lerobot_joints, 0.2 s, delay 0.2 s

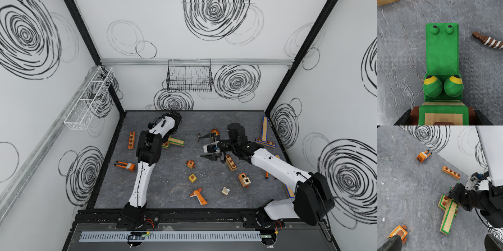R joints 29 81 57 -7 -45 -64, 279 -6 229, 17 91 -37, 79 10 60, 83. L joints -19 141 119 -73 -37 -98, 468 253 38, 13 58 -80, 98 -22 0, 58. Camera -126 65 886, 64 -1 -77, 0 -100 1
{"right_j1.pos": 29.3, "right_j2.pos": 80.7, "right_j3.pos": 56.6, "right_j4.pos": -7.3, "right_j5.pos": -45.3, "right_j6.pos": -63.6, "right_grip.pos": 90, "left_j1.pos": -18.6, "left_j2.pos": 140.8, "left_j3.pos": 118.9, "left_j4.pos": -72.7, "left_j5.pos": -36.5, "left_j6.pos": -98.0, "left_grip.pos": 63}

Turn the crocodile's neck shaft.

{"right_j1.pos": 29.3, "right_j2.pos": 80.7, "right_j3.pos": 56.6, "right_j4.pos": -7.3, "right_j5.pos": -45.3, "right_j6.pos": -63.6, "right_grip.pos": 92, "left_j1.pos": -18.7, "left_j2.pos": 140.8, "left_j3.pos": 118.8, "left_j4.pos": -72.6, "left_j5.pos": -36.8, "left_j6.pos": -98.0, "left_grip.pos": 54}
